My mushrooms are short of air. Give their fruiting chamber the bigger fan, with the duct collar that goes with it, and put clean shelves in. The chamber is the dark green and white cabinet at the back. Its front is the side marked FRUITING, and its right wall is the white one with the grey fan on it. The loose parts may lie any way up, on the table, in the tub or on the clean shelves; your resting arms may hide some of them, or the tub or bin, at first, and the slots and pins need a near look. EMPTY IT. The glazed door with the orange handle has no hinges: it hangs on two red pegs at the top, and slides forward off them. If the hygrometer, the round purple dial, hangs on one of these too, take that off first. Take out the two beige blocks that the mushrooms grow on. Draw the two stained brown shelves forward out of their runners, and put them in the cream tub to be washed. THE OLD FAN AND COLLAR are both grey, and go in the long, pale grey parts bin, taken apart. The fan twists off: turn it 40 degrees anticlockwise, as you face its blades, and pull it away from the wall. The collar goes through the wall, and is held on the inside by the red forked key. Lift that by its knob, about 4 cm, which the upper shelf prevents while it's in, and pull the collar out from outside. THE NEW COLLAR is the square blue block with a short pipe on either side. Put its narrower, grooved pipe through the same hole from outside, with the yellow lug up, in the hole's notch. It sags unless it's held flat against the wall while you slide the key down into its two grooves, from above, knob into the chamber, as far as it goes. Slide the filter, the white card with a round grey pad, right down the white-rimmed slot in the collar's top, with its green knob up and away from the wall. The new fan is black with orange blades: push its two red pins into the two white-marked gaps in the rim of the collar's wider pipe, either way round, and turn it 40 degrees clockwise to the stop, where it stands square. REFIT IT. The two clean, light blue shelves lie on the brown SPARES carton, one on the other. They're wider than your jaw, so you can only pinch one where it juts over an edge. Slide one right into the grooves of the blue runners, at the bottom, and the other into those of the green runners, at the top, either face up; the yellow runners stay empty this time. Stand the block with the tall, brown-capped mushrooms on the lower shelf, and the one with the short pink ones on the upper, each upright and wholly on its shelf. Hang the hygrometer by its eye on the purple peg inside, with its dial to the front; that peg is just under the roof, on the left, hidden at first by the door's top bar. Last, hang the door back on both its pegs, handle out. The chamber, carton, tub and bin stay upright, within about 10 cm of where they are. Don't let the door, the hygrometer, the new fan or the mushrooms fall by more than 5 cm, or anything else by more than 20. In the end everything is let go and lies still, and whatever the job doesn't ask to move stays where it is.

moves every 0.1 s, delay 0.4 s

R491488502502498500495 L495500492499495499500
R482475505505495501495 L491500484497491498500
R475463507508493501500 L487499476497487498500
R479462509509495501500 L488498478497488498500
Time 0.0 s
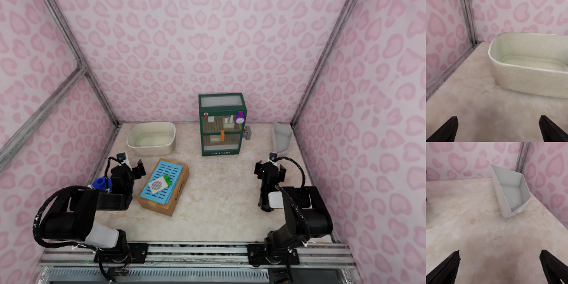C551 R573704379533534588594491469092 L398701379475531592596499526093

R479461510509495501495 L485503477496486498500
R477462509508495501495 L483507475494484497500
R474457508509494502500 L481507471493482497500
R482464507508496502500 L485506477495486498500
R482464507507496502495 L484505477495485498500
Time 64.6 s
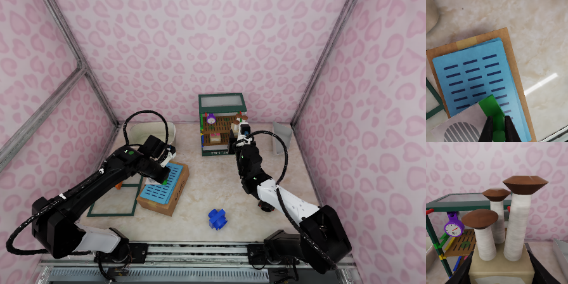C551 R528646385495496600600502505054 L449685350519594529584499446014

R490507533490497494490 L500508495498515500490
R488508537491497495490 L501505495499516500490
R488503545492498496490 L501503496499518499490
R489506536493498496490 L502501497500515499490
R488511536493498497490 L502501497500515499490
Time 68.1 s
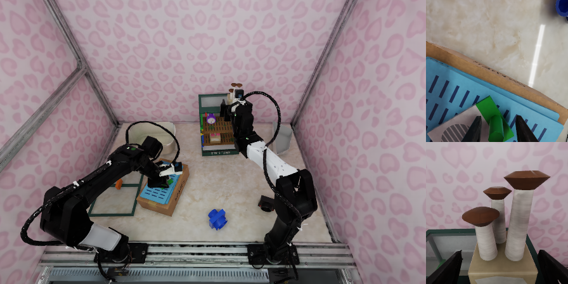C551 R523635417494499600600501506087 L451694346535594505517499401039

R500498499
R500497499
R500498500
R500498500
R500498500
R500498499
R500498500
R500498500
R500498500
R501498500
R501498500
R500498500
R500498500
R500498500
R500498500
R500498499
R500498500
R500498500
R501498500
R500498500
R500498500
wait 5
R500493489502500500500 L498485500502500500500
R499487479503500501500 L495470499504500499500
R500487478 L496468501505500499500
R501492475501500501500 L494460501506500498500
R502502476 L491459498503501499500
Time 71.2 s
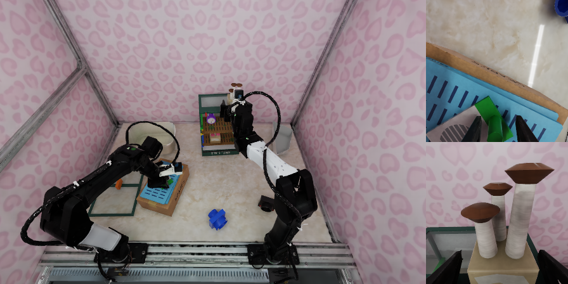C551 R523636417494500600600500506087 L450694346535594504517498401039

R504512468497500499500 L501463506508501501500
R504515460497500498500 L514468513515502503500
R503509467 L515480512514502503500
R502504479 L522489518517501504500
R501505493 L526493528522498503500
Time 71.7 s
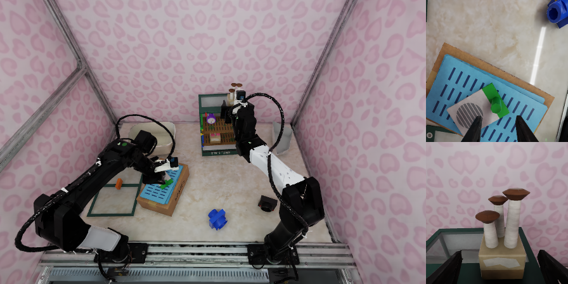C551 R524632409493498600600501507087 L448683346536593509518502402039

R500512498497501499500 L532497537525497504500
R499513499497501499500 L536502540525497504500
R499513499497500499500 L527501538521495503500
R499513498497500498500 L529500540523495502500
R499511499497500498500 L532497541526495502500
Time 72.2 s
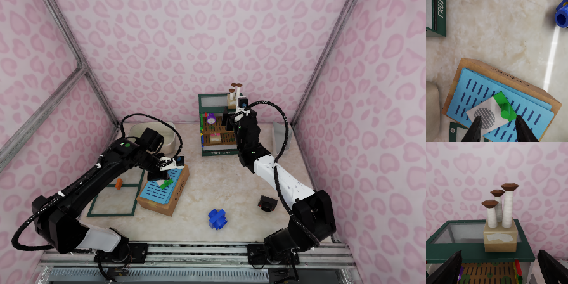C551 R524631400493497600600501507087 L455679349532592521513518402039

R499507499 L539493543530496502500
R500502499 L542490546532496502500
R500502499 L541488547533495501496
R500502499 L540486548534495500500
L540484547535496500500
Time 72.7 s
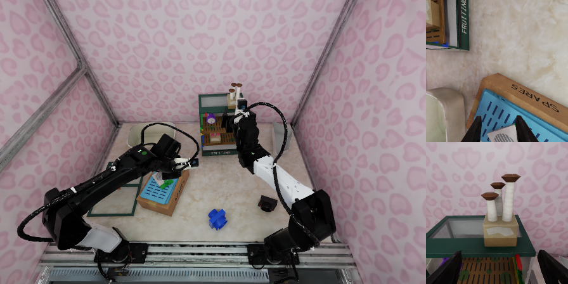C551 R524634400493499600600501507087 L466682357527586543510542410039

L541482546536497500500
L542479544536497500500
L542477543536497500500
L542472542536496498500
L542468540536496497500
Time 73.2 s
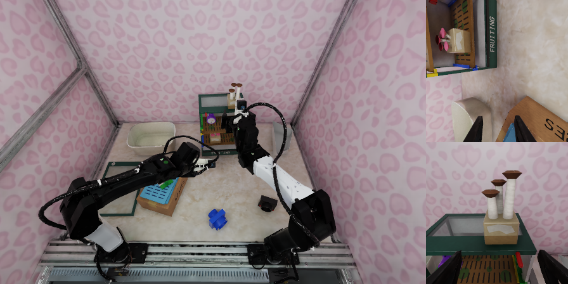C551 R524635400493500600600500507087 L481684369523570568506569427036

L531466531529496495500
L532462531530497495500
L535458533532497494500
L539461534534497494500
L536468529531498495500
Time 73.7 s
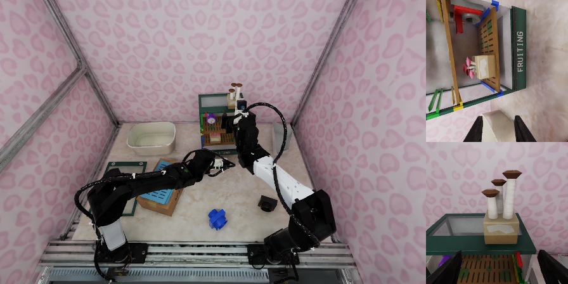C551 R524635400493500600600500507087 L495686381520546586498588453036

L528468522527498495500
L518463520522498493500
L511461519518498492500
L507465518515498491500
L506473516512498492500
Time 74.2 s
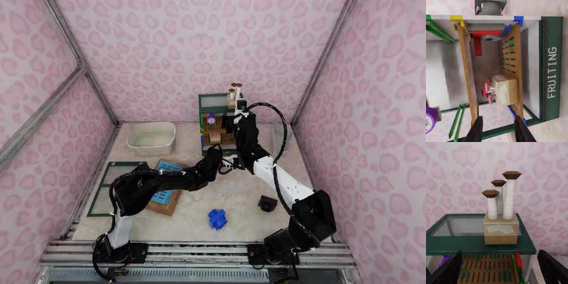C551 R524635400493500600600500507087 L507686392520522596493598479036

L503480515509498493500
L502484514508498494500
L502483513508499493500
L503482513508499493500
L503483512507499493500
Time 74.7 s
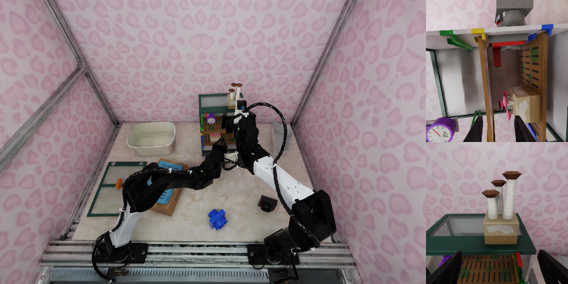C551 R524635400493500600600500507087 L512681397520509598494600493036

L504483509507499493500
L504483506507500493500
L504484504506500493500
L504485504506500493500
L504485504506500492500
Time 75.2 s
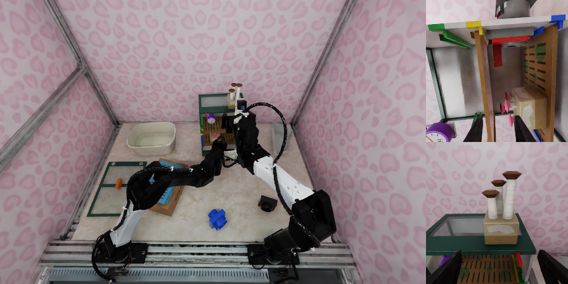C551 R524635400493500600600500507087 L511681401519506598493600495036

L504485504506500492500
L503486503505500493500
L501488502504500495500
L500491501503500496500
L500495501
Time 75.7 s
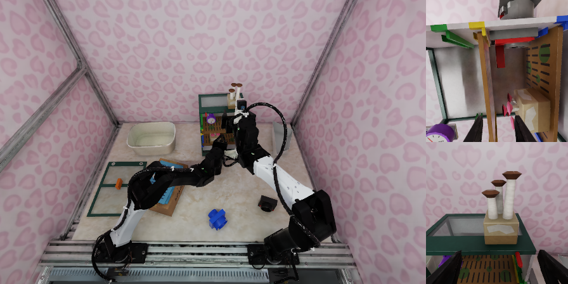C551 R524635400493500600600500507087 L512680402519505598494600496036

hold
hold
L500503500
L500502500
L500502500
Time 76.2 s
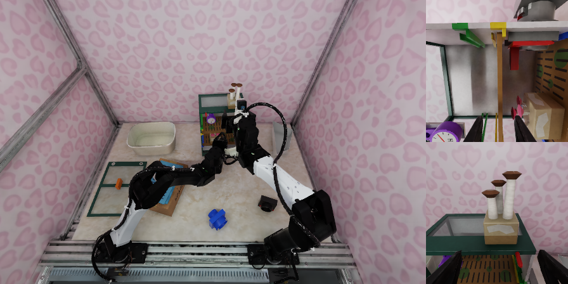C551 R524635400493500600600500507087 L512677403519499598500600501036

L500502500
L500502500
L500502499
hold
L500502500
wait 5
L500503508
L500504516499501501500
L500502523
L499500526
L500497520
L502497514500502500500
L503499506
